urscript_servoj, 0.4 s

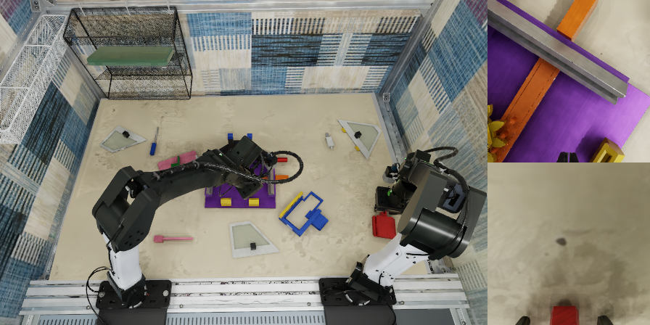R joints -31 98 53 -44 -1 -20, 237 -444 16, 0 0 -100, -19 -98 0, 41. L joints -46 110 77 -31 5 13, 304 -31 74, 22 -37 -90, -86 -51 0, 0. Camera -102 -11 898, 51 1 -86, -1 -100 -2
servoj([-0.5336, 1.7130, 0.9216, -0.7660, -0.0116, -0.3407]) # right
rq_move(142) # right
servoj([-0.8034, 1.9231, 1.3458, -0.5479, 0.0918, 0.2192]) # left
rq_move(255) # left

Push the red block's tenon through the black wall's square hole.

servoj([-0.5330, 1.7140, 0.9216, -0.7654, -0.0138, -0.3404]) # right
rq_move(255) # right
